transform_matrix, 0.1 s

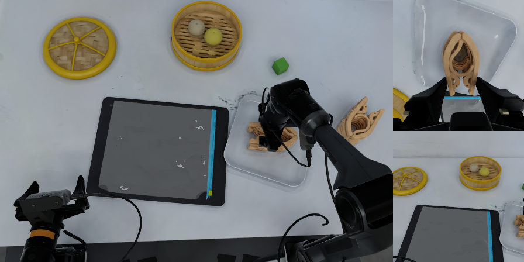R 303 -203 72, 0 4 -100, -100 8 1, 63. L 169 300 101, 89 3 -46, -9 99 -10, 100. Camera 3 26 901, 34 -6 -94, -3 -100 5
right matrix: -0.085 -0.996 -0.003 0.303 -0.996 0.085 0.041 -0.203 -0.041 0.006 -0.999 0.072; gripper: 0.063
left matrix: -0.450 -0.087 0.889 0.169 -0.132 0.991 0.030 0.300 -0.883 -0.104 -0.458 0.101; gripper: 0.100

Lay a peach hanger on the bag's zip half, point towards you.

right matrix: -0.120 -0.993 -0.006 0.286 -0.975 0.117 0.187 -0.185 -0.185 0.028 -0.982 0.109; gripper: 0.057
left matrix: -0.480 0.103 0.871 0.167 -0.103 0.980 -0.172 0.258 -0.871 -0.172 -0.459 0.131
